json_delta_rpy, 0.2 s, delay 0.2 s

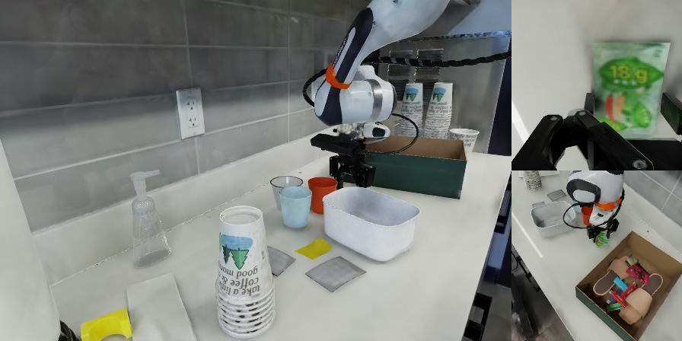R 577 -176 11, 0 0 -100, 100 -8 0, 64. Camera 84 534 373, 75 -58 -32, -62 -79 -4

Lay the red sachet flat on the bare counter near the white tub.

{"arm": {"position": {"x": 2.8, "y": -13.1, "z": 49.4}, "rotation": {"roll": -0.1, "pitch": -0.2, "yaw": 1.7}, "grip": 0.75}}
